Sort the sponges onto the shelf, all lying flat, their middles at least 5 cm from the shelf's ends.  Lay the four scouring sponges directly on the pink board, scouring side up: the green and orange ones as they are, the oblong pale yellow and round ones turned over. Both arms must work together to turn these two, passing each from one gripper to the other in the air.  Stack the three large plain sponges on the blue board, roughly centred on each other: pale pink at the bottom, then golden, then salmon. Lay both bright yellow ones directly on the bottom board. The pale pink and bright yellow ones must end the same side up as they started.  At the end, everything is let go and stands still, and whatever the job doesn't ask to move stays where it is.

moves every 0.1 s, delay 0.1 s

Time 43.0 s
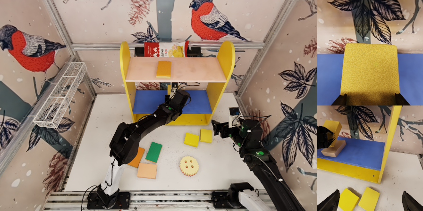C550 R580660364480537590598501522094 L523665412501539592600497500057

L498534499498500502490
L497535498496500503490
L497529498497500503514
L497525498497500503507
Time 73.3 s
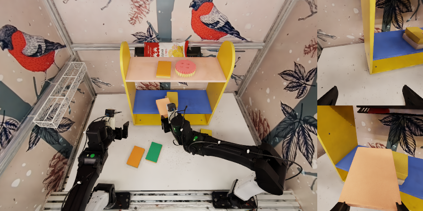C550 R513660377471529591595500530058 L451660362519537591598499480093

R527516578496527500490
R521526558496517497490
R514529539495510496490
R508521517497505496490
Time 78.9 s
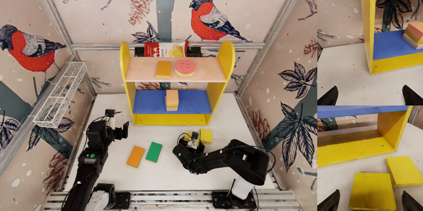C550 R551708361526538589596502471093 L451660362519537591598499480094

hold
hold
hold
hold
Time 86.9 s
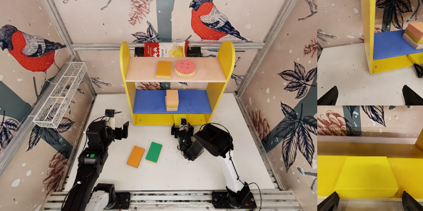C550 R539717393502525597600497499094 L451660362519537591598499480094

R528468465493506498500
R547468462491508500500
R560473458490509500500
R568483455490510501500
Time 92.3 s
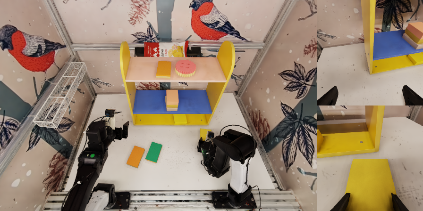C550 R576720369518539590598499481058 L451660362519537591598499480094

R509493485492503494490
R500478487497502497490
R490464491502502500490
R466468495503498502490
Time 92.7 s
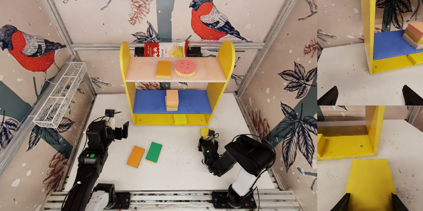C550 R575713367518540590598497481057 L451660362519537591598499480094

R447477500503495501490
R431489502501493500490
R426493502501492499490
R423495502502493499490
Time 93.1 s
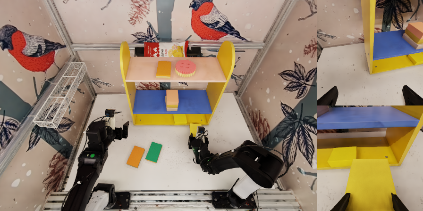C550 R554704369506536593600501493057 L451660362519537591598499480094

R421495503502493499490
R424489511505495502490
R427482520507497505490
R440494532509501504490
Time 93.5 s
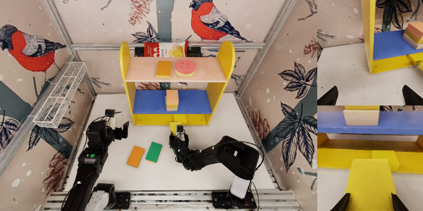C550 R525702372494532594600502506057 L451660362519537591598499480094

R448509539509504501490
R467527547507506496490
R482533553506507495490
R496518549505506498490
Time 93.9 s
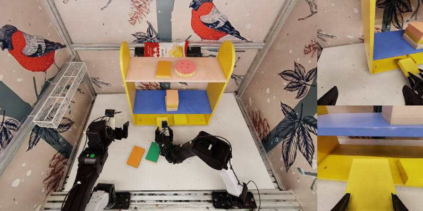C550 R507709385494527596600501506057 L451660362519537591598499480094

R503504544505505501490
R501496529504503502490
R496496520504501503490
R495501509502499502490
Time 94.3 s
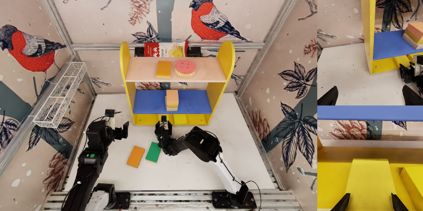C550 R509714399502524597600499498057 L451660362519537591598499480094

R495505503
R496502501
R495498500
R495497500
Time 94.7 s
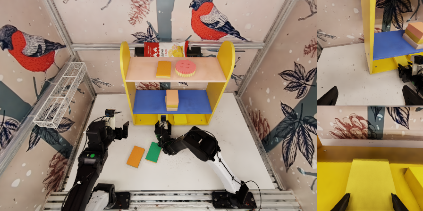C550 R509716400501524597600499499057 L451660362519537591598499480094

R496496500
R496496501
R496497500
R496497500
R498498500
hold
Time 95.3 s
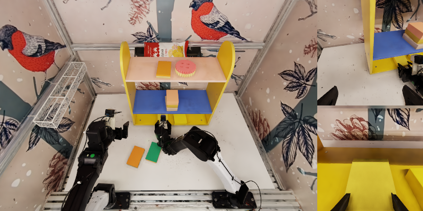C550 R508716401500523597600500500057 L451660362519537591598499480094

hold
hold
hold
R500500500500500500526 L499518490492495501500
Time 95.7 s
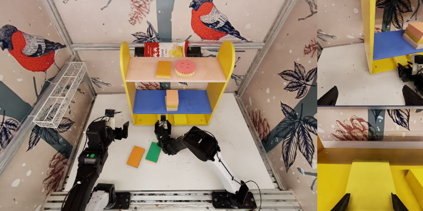C550 R508715401500523597600501500057 L451660362519537591598499480094

R500500500500500500526 L497537480483491502500
R501499496500501500522 L505555464477491502500
R502497492 L510567453472492503500
R502495484499501499500 L514572446471493503500
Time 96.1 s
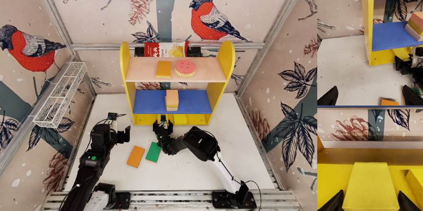C550 R508715401500523597600501500082 L454668357516547587599498483094

R502494475 L514571445472492504500
R503487465496499498500 L518564453477495502500
R504475462495497499500 L523556461483497500500
R517456468494494501500 L511563471486496503500
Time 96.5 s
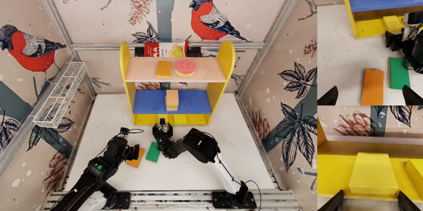C550 R507717394498526597600497502082 L465685341519566573598494479094

R528444476493492504500 L501575476486495506500
R548448481491491503500 L490564486489493508500
R563458485489490501500 L489542494494494506500
R574475484487490497508 L495513502500496502500
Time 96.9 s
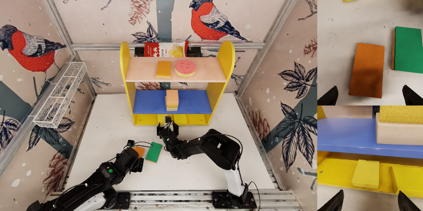C550 R516699386490530595599501510082 L467708332514579560598498481094

R575487480486488495508 L497503503502497500500
R571490477488486494509 L496501501
R569489474490485495505 L495503500
R568488473492486496500 L494504499500498503500
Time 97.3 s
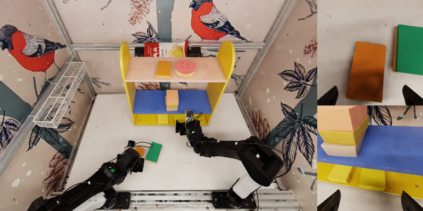C550 R543689384485538591599503515092 L467709333514578561598497482094

R566489471494486496500 L494505498499498503500
R564489472497490496500 L494505498499499503500
R562490472499493497500 L495504498
R545496476499494497500 L497503498
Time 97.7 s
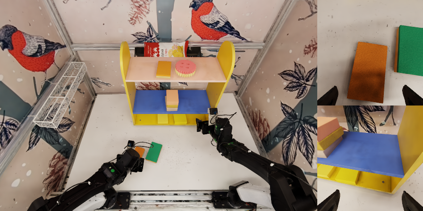C550 R570679380483537591598502517093 L467709333513578561599498483094

R530500480499495498500 L497502499
R509509485497494498500 L498501499
R497513487496494499500 L499501499
R494513489496495499500
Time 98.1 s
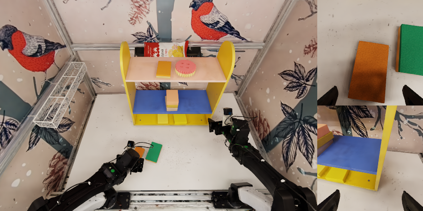C550 R582675377484534592598500518093 L466710333512578561599498483094

R496511490496496500500
R498510491497497500500
R498510491497498500500
R499508493
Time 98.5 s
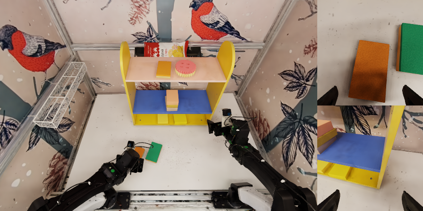C550 R581677375481536591598500521093 L466710333511578561599499483094

R500505495
R500502498
hold
hold
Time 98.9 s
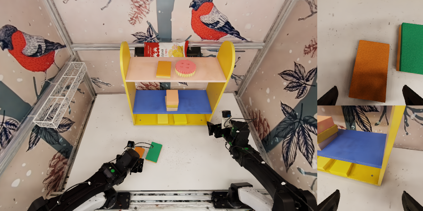C550 R581678374480538590598500522093 L466710333511579561599499483094

hold
L504499505503500498500
L507499510505500496500
L507507511505500496500
L505515510504500497500
L504518508503500498500
